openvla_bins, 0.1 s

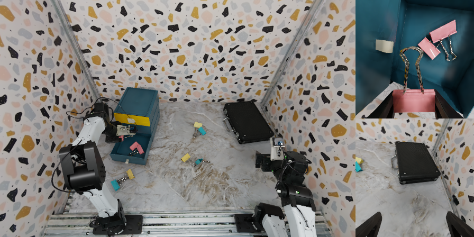R 399 152 762, 11 -36 93, 99 -5 -14, 89. L -301 93 910, 14 36 92, 9 92 -37, 49. Camera 874, 3 -66 -75

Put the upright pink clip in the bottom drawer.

128 128 128 128 128 128 255 128 130 129 128 128 128 17
